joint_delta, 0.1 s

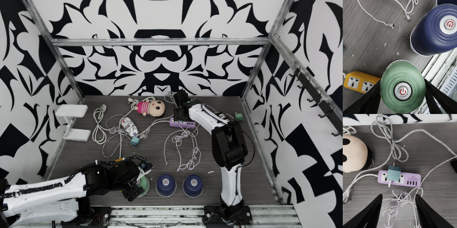R joints 25 116 94 -41 13 22, 469 -133 122, 50 -1 -87, -2 -100 0, 65. L joints -66 60 36 -39 -5 -9, 114 89 101, 26 -36 -90, -82 -57 -1, 81. Camera -124 -55 883, 63 -1 -78, -1 -100 1

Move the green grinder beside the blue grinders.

R507587604456524552499 L498495490533499504487
